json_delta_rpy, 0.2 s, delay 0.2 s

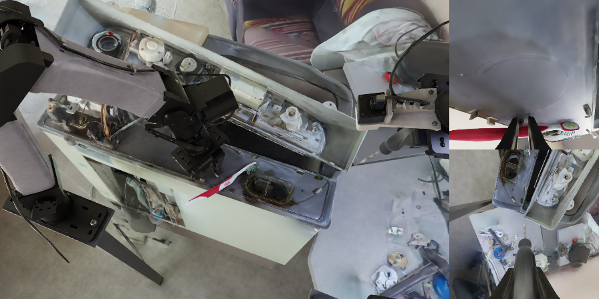R 247 -234 263, 13 19 -97, 93 31 18, 23. L 194 51 18, -6 -35 -93, 88 -46 12, 13. Camera -76 -77 705, 42 16 -89, 36 -93 0

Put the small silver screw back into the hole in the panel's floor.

{"right": {"grip": 0.00}, "left": {"rotation": {"roll": -0.1, "pitch": 0.1, "yaw": 0.0}, "grip": 0.03}}
